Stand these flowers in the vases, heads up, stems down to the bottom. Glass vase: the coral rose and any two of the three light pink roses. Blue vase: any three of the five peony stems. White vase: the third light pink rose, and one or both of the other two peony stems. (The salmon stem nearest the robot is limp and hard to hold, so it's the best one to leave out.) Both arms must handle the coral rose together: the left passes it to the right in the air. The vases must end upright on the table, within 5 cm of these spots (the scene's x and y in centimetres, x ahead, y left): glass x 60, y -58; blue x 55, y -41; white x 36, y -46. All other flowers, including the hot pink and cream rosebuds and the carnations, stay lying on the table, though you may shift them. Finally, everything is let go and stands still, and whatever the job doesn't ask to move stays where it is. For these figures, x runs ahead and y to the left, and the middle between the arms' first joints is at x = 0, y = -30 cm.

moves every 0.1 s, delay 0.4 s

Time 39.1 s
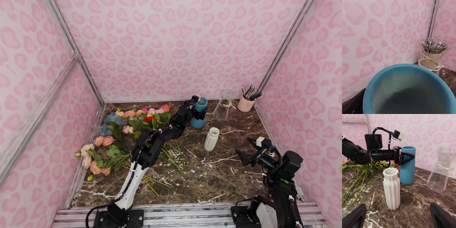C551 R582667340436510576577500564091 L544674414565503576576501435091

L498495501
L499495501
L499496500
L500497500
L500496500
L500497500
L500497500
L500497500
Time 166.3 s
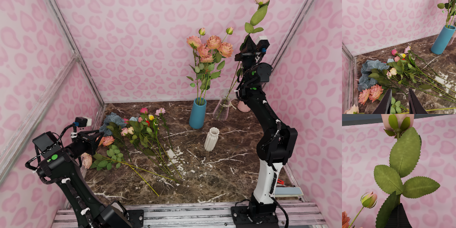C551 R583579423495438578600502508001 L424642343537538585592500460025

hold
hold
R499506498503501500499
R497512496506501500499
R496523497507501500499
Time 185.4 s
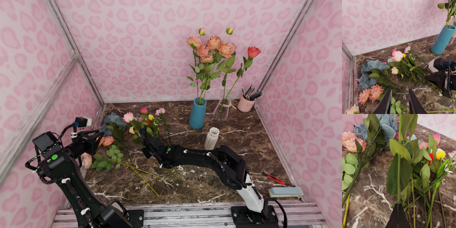C551 R463691356448557563575495566000 L424642343537538585592500460025

R493425503513500517500
R494427502512500516500
R493416505516502519500
R493417505515502519500
R494423504514501518500
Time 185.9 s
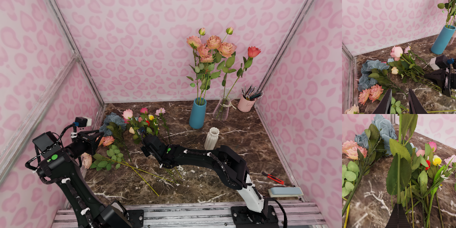C551 R462687357447552567576495565000 L424642343537538585592500460025

R495428504513501517500
R495430505513502516500
R496434504512502515500
R497437503510501514500
R496440502509500514500
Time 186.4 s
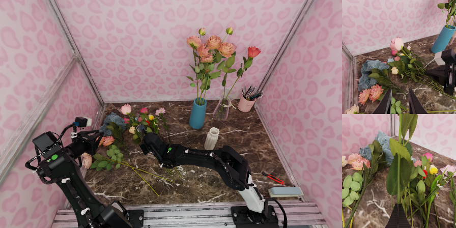C551 R461680358444545570577496564000 L424642343537538585592500460025

R496441501509500514500
R496441501509500514500
R496441501509500513500
R497446500508500512500
R498458500506500510500
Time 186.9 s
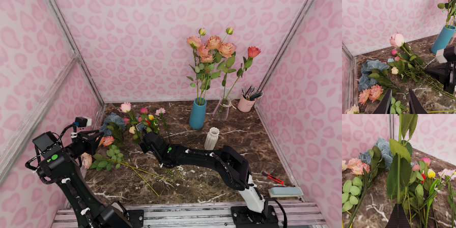C551 R461678359444542572578495563000 L424642343537538585592500460025

R499479500503500506500
hold
R499513500498500497500
R500514500498500497500
R500514500498500497500
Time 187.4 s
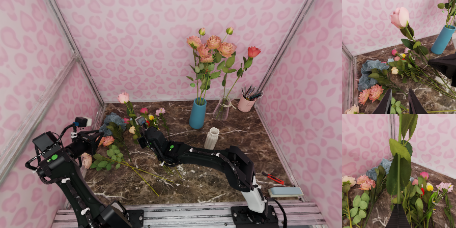C551 R460661359440528575578500563000 L424642343537538585592500460025

R500514500498500497500
R500514500498500497500
R500513500498500497500
R500513500498500497500
R499512500
R499510500
R500506500
hold
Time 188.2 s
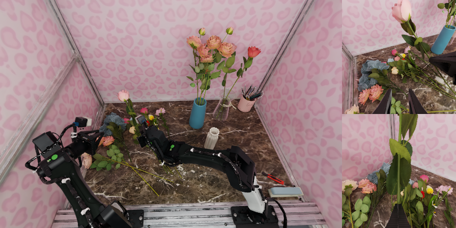C551 R460659359439527575578501563000 L424642343537538585592500460025

hold
hold
hold
hold
hold
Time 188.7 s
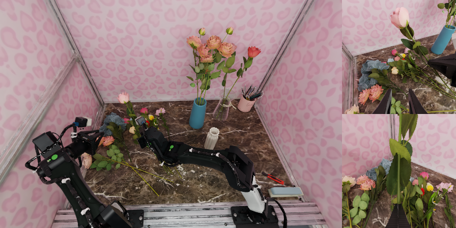C551 R459663359440530574578499563000 L424642343537538585592500460025

R503482498505500504500
R505465497509500507500
R516446501512502511500
R525424505515504515500
R523426505513504514500
R535425515512506514500
R546435525510508511500
R558443534509510508500
R563442535510510508500
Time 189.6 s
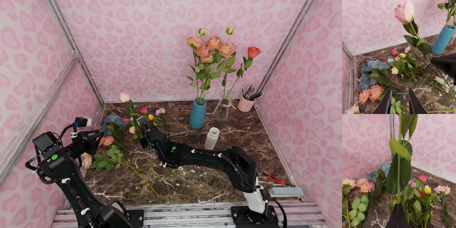C551 R462657359439522576578499563000 L424642343537538585592500460025

R555445527510507507500
R547450520509505506500
R540455517509504505500
R528466510507502504500
R528468510507501503500
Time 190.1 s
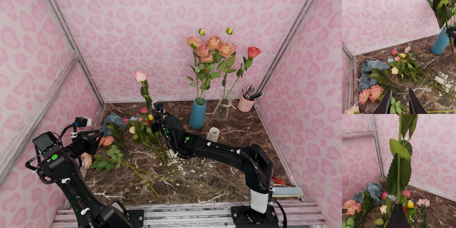C551 R477641369446510584584502554000 L424642343537538585592500460025

R532467512507502503500
R539462515508503504500
R533463510508503504500
R532462508508502504500
R534463510508502504500
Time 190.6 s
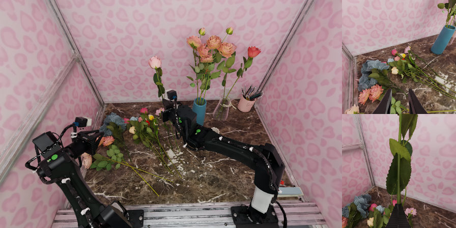C551 R491630378452502588588503548000 L424642343537538585592500460025

R537462512509502504500
R533465510508502503500
R533463509509502503500
R534461508509502503500
R538457510510503504500
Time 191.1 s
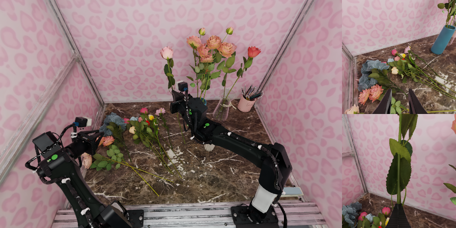C551 R502623385457497590590504543000 L424642343537538585592500460025

R532458506510502504500
R534454506511503505500
R535450506512502505500
R540446508514503505500
R534450504513502504500
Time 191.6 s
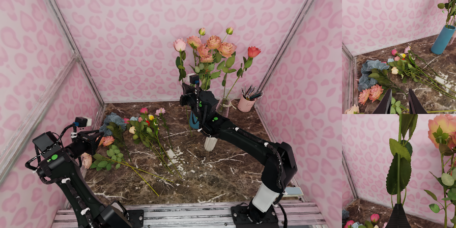C551 R513620392462494592592503538000 L424642343537538585592500460025

R534450504513503504500
R535451504513502503500
R539448506514503503500
R533455504512502503500
R533458505512503503500
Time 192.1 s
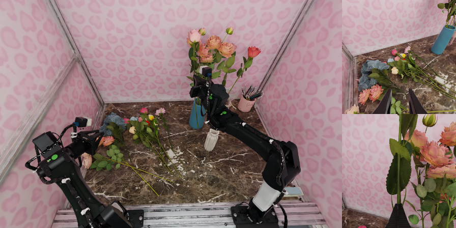C551 R527614401469488594595504531000 L424642343537538585592500460025

R532462506512502502500
R536462510513503502500
R530468508511503501500
R530472510510503501500
R531475512510503500500
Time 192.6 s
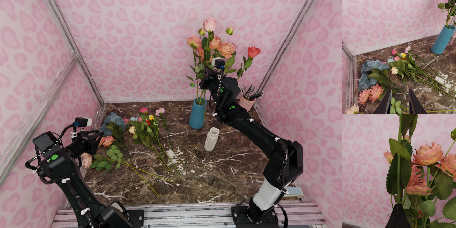C551 R539605405474480595596504527000 L424642343537538585592500460025

R535473514511503500500
R530476511510503500500
R531477509511503500500
R532476509512503500500
R537474511514504500500
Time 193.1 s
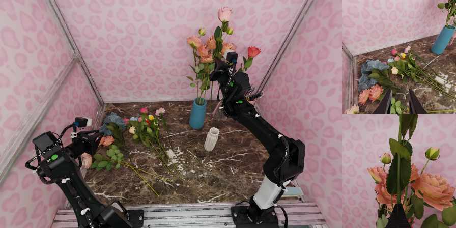C551 R552597411481470593598504522000 L424642343537538585592500460025

R531477508511503500500
R530479506511503500500
R525480503511502500500
R524480503512502500500
R523483503510502500500
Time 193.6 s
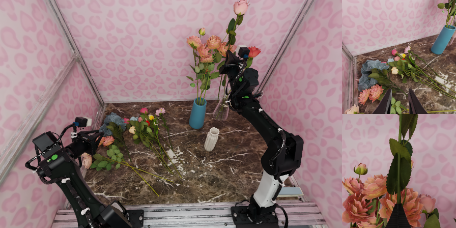C551 R566593418487461591599503515000 L424642343537538585592500460025

R522485503509502500500
R515485500507501500500
R512485499507500500500
R510486499506500500500
R511488500506501500500
